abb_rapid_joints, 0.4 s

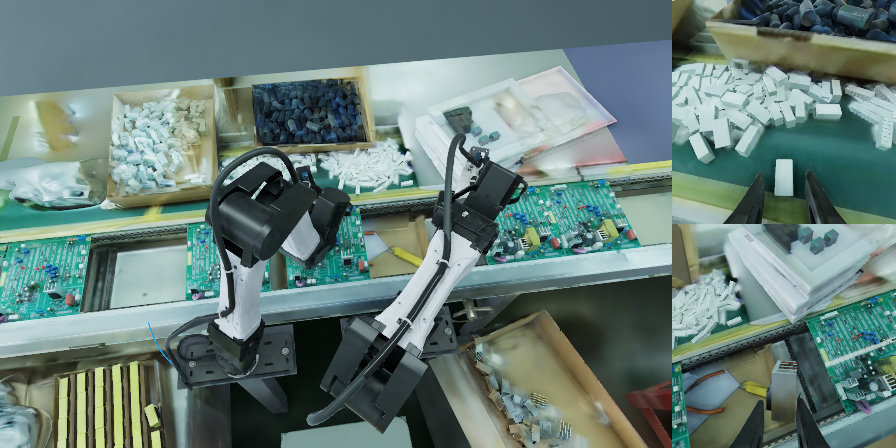R joints -43 45 37 -40 -15 -17, 206 -289 403, 65 -24 -72, -34 -94 0, 21. L joints -41 112 30 44 -44 -28, 354 9 262, 89 16 -43, 17 -98 -1, 27. Camera -202 3 1106, 49 -7 -87, -12 -99 1
T_ROB_R: MoveAbsJ [-43.1,44.8,36.6,-40.5,-15.4,-16.8], vmax, fine, tool0;
T_ROB_R: g_MoveTo 20.9;
T_ROB_L: MoveAbsJ [-41.5,112.0,30.0,43.6,-44.4,-27.7], vmax, fine, tool0;
T_ROB_L: g_MoveTo 27.4;

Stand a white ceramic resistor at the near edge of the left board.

T_ROB_R: MoveAbsJ [-43.1,44.6,36.9,-40.9,-15.5,-16.8], vmax, fine, tool0;
T_ROB_R: g_MoveTo 10.9;
T_ROB_L: MoveAbsJ [-41.6,112.5,29.9,44.6,-44.6,-27.7], vmax, fine, tool0;
T_ROB_L: g_MoveTo 3.6;
